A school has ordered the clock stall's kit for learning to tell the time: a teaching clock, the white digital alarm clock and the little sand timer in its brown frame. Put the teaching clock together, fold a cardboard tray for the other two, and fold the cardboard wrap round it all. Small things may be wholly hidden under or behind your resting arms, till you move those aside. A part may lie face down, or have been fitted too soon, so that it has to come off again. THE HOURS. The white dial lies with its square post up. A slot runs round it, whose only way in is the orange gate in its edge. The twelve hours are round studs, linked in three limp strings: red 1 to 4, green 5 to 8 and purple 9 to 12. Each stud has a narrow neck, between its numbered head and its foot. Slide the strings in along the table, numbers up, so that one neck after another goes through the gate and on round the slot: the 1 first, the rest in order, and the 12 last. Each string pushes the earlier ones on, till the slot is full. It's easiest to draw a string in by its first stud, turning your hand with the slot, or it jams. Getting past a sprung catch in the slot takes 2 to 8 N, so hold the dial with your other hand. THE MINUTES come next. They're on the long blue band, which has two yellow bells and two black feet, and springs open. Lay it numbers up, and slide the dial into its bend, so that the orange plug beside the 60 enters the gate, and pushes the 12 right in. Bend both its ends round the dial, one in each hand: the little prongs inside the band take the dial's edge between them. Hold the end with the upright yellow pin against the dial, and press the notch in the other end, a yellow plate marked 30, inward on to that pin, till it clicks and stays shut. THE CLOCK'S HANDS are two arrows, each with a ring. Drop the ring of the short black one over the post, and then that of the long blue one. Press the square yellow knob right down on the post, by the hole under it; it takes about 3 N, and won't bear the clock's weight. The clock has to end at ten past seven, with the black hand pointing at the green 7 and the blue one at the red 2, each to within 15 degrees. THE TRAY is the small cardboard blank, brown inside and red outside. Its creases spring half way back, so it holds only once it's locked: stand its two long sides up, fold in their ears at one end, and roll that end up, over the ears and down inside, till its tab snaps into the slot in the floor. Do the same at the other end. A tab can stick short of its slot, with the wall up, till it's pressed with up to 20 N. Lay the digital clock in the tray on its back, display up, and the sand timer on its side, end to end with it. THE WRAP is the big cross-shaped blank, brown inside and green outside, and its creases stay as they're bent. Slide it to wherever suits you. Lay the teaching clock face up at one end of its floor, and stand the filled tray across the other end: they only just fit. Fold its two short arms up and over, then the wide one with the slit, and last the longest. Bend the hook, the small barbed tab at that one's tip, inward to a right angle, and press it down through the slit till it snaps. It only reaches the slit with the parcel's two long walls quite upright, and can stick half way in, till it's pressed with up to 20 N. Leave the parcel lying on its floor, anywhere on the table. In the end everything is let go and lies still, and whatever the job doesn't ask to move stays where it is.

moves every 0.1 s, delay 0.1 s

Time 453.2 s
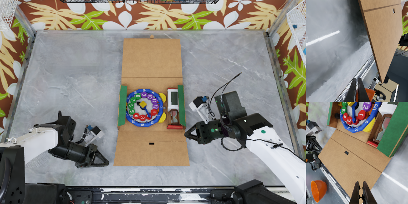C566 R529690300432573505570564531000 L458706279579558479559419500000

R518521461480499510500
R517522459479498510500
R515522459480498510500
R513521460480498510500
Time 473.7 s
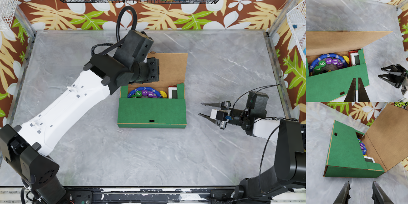C566 R542694328408523532518452586037 L500657345542577548591461484000

L495473508507496495500
L497478505506497496500
L498482503505499497500
L500484501504500497500
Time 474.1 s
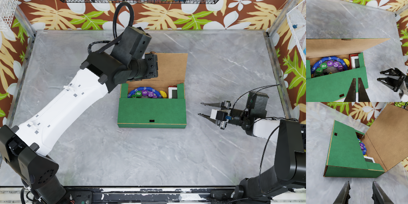C566 R542694328408523532518452586037 L499653347541575552591460486000

L501488501503500497500
L501493501
L501498500
hold
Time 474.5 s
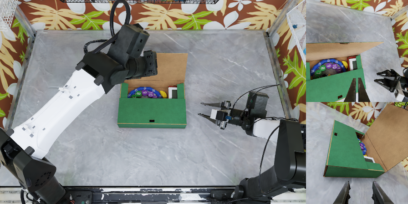C566 R542694328408523532518452586037 L499650348543572554590458485000

L500502499
L500502499
L500502499
L500502499
L500502499
L500502499
L500502499
L500502499
L500501514501500500500
L499501529
L500501543502500499500
